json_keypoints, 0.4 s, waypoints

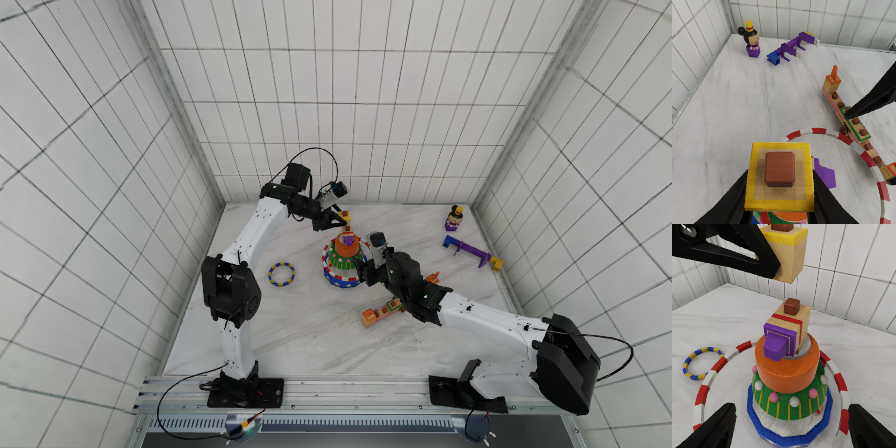R 321 -26 227, 82 47 -33, 50 -87 -1, 73. L 410 42 284, 14 -83 -55, -99 -16 -1, 31. Camera -129 61 893, 65 0 -76, 0 -100 0
{"right": {"points": [222.6, -82.6, 266.5, 297.8, 14.1, 227.2, 343.7, -66.5, 226.4]}, "left": {"points": [393.2, 140.9, 349.4, 384.9, 37.6, 283.7, 435.0, 45.8, 284.1]}}

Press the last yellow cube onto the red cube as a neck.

{"right": {"points": [222.5, -82.5, 266.5, 297.7, 14.3, 227.2, 343.7, -66.4, 226.4]}, "left": {"points": [397.9, 133.8, 344.9, 399.9, 29.6, 284.6, 419.7, 31.8, 284.7]}}
